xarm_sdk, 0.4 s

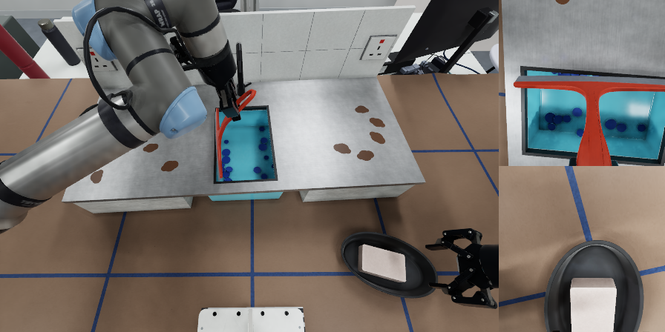R 204 -414 123, 10 33 -94, -96 28 0, 80. L 549 30 271, 0 -23 -97, 100 9 -2, 35. Camera 154 -2 700, 49 0 -87, -2 -100 -1
right.set_servo_cartesian([204.5, -414.2, 122.7, -179.8, 20.3, -105.9])
right.set_gripper_position(778)
left.set_servo_cartesian([549.0, 29.7, 270.6, -178.8, 13.0, 95.4])
left.set_gripper_position(340)

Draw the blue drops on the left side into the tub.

right.set_servo_cartesian([204.1, -415.4, 122.0, -179.8, 20.2, -105.9])
right.set_gripper_position(782)
left.set_servo_cartesian([549.8, 28.7, 289.6, -178.9, 13.2, 95.4])
left.set_gripper_position(0)
